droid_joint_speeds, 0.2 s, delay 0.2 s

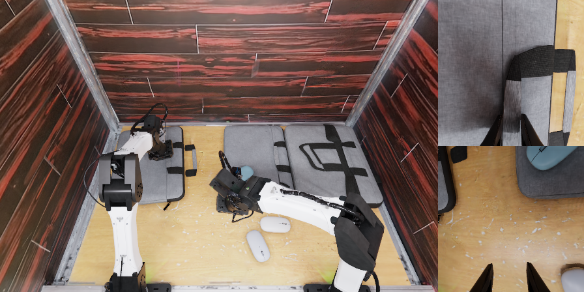R joints 57 104 79 -42 9 59, 255 32 118, 34 23 -91, -3 -97 -26, 38. L joints 0 130 102 -40 10 -10, 521 281 46, 36 -17 -92, 11 -97 23, 19. Camera -124 50 905, 63 1 -78, 1 -100 -1

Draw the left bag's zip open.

[0.37, 0.83, 0.97, -0.19, 0.13, 0.35, 0.61, -0.08, -0.17, -0.27, 0.12, -0.04, -0.07, 1.00]
